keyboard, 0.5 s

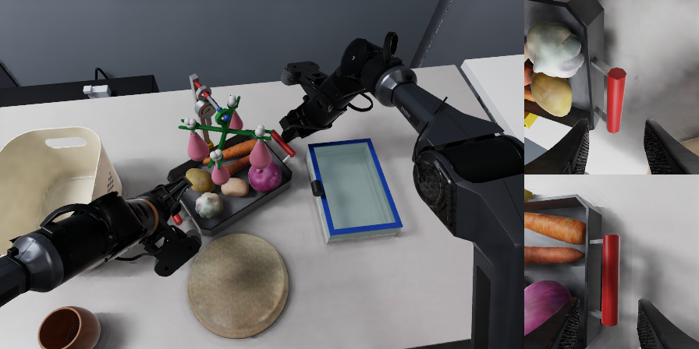R 69 554 450, -46 89 8, 77 35 54, 41. L -180 554 273, 0 85 52, -77 33 -55, 38. Camera 639, 0 85 53, 100 0 0

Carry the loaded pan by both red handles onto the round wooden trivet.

R> a6 f10 w2 i1 l1 x5 L> f10 w6 x1
